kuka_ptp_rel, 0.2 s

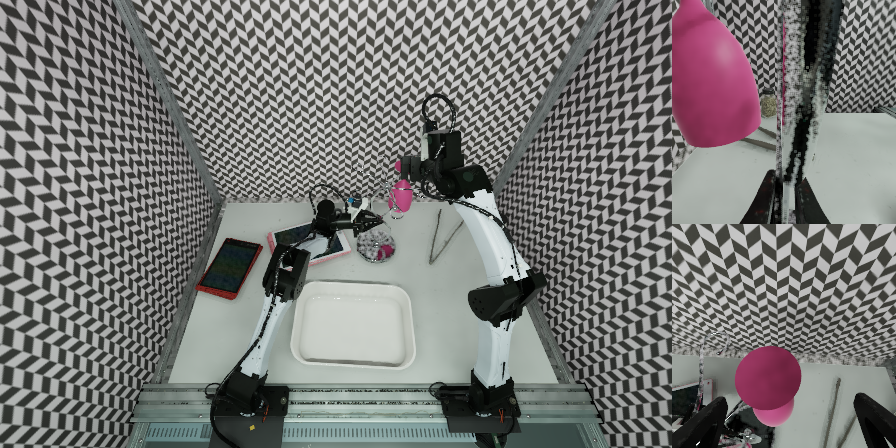R joints 19 119 142 -52 15 5, 541 -166 381, 87 3 -49, 6 -100 5, 90. L joints -22 154 115 52 69 -11, 508 -70 162, -3 -100 8, -100 3 0, 13. Camera -108 69 910, 63 1 -78, 0 -100 -1

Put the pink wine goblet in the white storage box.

R: GRIP(91.0)
L: PTP_REL {A1 0.01, A2 -0.03, A3 -0.10, A4 0.09, A5 -0.14, A6 -0.28}
L: GRIP(0.0)
